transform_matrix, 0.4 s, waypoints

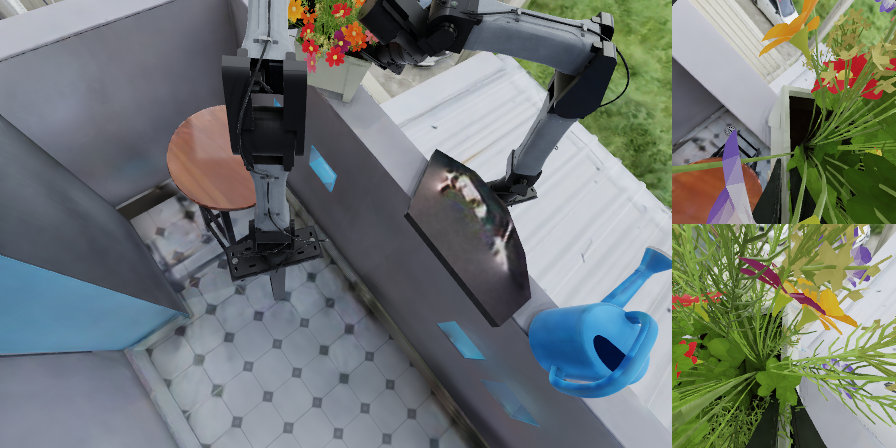R 324 18 242, 73 1 -69, -39 -82 -42, 9. L 400 144 256, 38 -48 -79, -41 -85 32, 9. Camera -199 342 769, 28 -23 -93, -30 -94 15
right matrix: 0.571 -0.385 0.725 0.324 -0.567 -0.824 0.008 0.018 0.594 -0.416 -0.689 0.242; gripper: 0.009
left matrix: 0.830 -0.405 0.382 0.400 -0.196 -0.855 -0.481 0.144 0.522 0.325 -0.789 0.256; gripper: 0.009

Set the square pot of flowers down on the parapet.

right matrix: 0.561 -0.388 0.732 0.325 -0.572 -0.821 0.003 0.017 0.599 -0.420 -0.682 0.245; gripper: 0.005
left matrix: 0.839 -0.399 0.370 0.401 -0.204 -0.861 -0.467 0.145 0.504 0.316 -0.804 0.251; gripper: 0.003
